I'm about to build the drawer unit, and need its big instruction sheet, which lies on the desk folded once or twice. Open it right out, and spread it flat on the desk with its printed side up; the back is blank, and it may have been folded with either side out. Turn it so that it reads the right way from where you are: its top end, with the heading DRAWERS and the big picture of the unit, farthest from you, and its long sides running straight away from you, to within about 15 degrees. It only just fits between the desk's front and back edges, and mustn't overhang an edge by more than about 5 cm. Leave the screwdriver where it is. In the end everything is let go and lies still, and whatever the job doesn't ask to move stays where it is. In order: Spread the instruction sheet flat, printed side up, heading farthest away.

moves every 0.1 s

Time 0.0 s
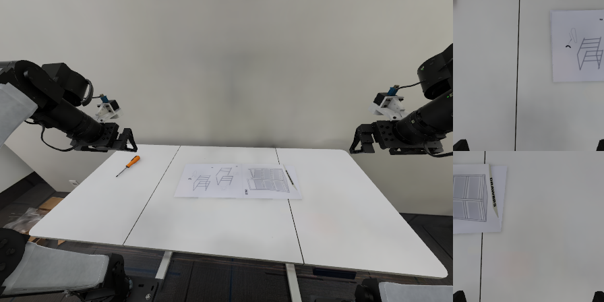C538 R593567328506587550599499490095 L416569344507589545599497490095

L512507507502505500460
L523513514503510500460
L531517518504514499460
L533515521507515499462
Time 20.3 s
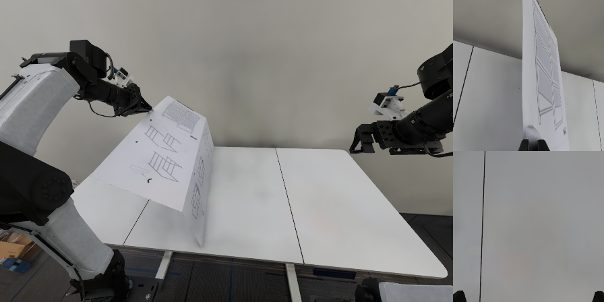C538 R593567328506587550599499490095 L429553384536563569589455495008

L471531504502505505494
L471532505502505505494
L472532505502505505494
L473533505502505504494
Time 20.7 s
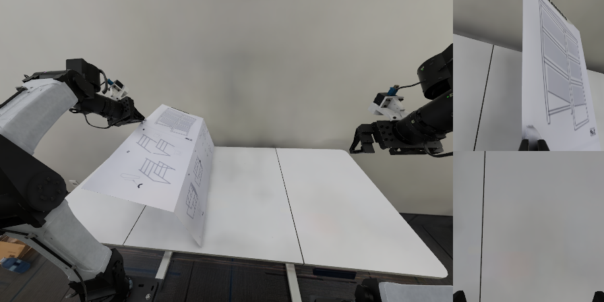C538 R593567328506587550599499490095 L416564385531566569592462495008

L474535505502505504494
L475536504502505504494
L476536504503505505494
L477537504503505505494
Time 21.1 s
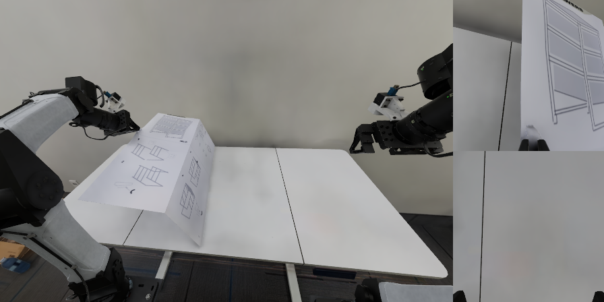C538 R593567328506587550599499490095 L407576386528567569594467494008

L478538504503504504494
L479540504503504504494
L480542504502504504494
L481543504502504504494
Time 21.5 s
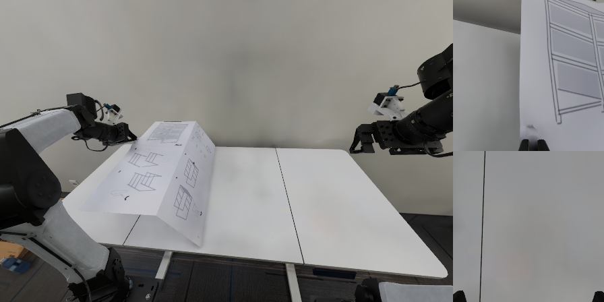C538 R593567328506587550599499490095 L401585386525568569596472493008

L482546505501504504494
L482552505500504504494
L483556505500503503494
L484559504499503503494
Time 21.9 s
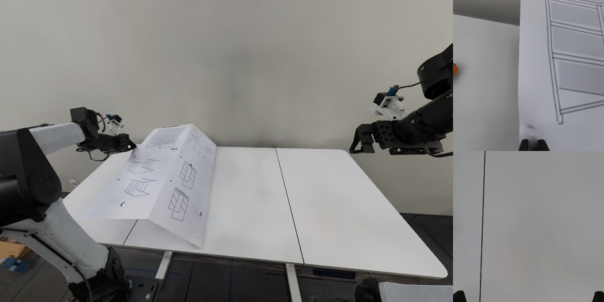C538 R593567328506587550599499490095 L394598387522568570597479491008

L485559503499502503494
L486557504500502504494
L488558502500502504494
L489558501500501504494
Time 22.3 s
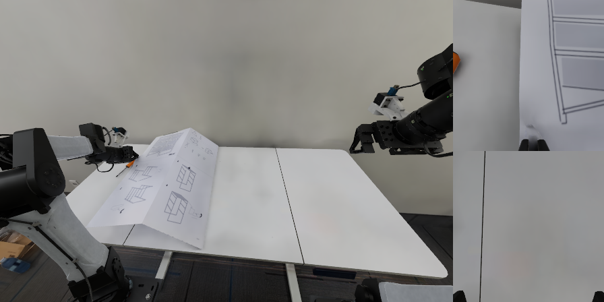C538 R593567328506587550599499490095 L391611388520568570598483489008

L490555501500501504494
L492544500
L493538500
L495535499499500501494
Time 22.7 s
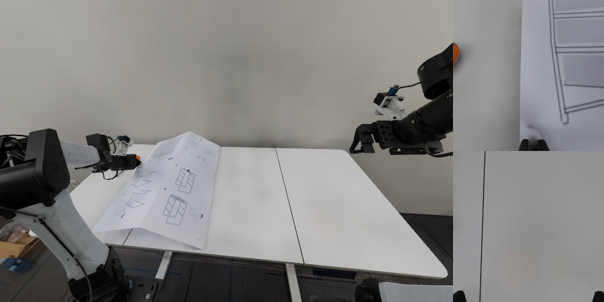C538 R593567328506587550599499490095 L389622389517568572599488488008

L496537497
L498538495497500499494
L499535494497500499494
L499532493497500499494
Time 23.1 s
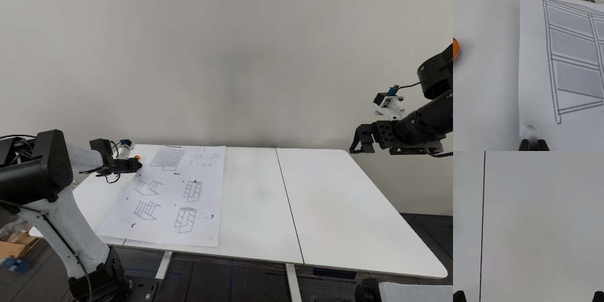C538 R593567328506587550599499490095 L388627389515567573599490489008

L499530493496500498494
L500530493496500498494
L500531492496500498494
L500531492496499498494
